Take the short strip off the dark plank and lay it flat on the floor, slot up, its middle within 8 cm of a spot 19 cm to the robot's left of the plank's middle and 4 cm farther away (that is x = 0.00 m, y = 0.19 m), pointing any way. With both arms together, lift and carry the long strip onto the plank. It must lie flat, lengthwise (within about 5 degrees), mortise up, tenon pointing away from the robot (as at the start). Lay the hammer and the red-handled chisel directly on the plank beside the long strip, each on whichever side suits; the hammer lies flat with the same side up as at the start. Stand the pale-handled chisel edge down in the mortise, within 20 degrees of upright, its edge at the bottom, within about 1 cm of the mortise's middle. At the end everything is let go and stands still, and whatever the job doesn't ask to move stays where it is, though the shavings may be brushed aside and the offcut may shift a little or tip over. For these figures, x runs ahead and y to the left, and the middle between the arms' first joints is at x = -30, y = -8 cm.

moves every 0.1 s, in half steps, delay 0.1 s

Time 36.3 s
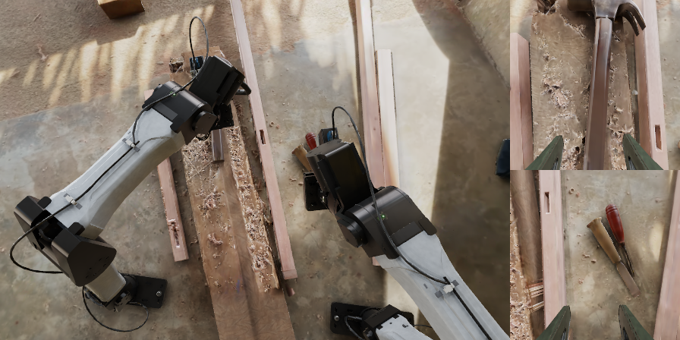C575 R531648283494591542599502511046 L473652327490586549598500519057

R447540510 L569514547515498506500
R463530508 L550518531509498505500
R463524510502502498500 L550522533511496505500
R455520515504500500500 L555520540513496505500
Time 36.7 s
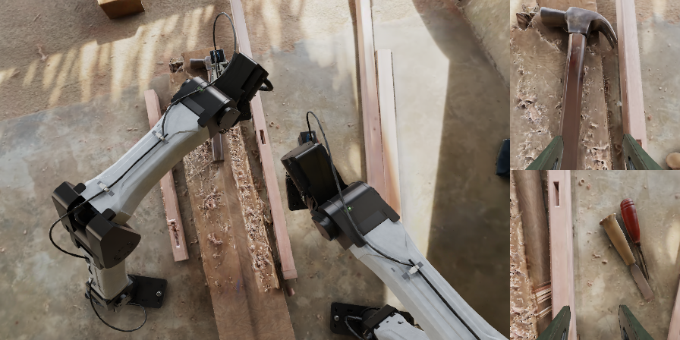C575 R524654283494592540599501513046 L482654333489583555598501518057

R447526516 L563524544515498504500
R459520512502500498500 L549528529509498505500
R465510516 L537532522507498505500
R468502518506500501500 L531528523508496503500
